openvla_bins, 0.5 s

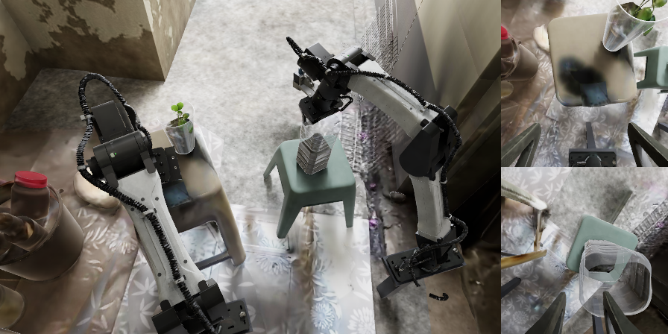R 174 -137 978, -14 36 92, 85 -44 30, 41. L -219 13 735, -12 10 99, 96 -23 14, 94. Camera 1264, 0 -55 -84

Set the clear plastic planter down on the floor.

128 127 127 129 128 128 108 128 128 128 128 128 128 255
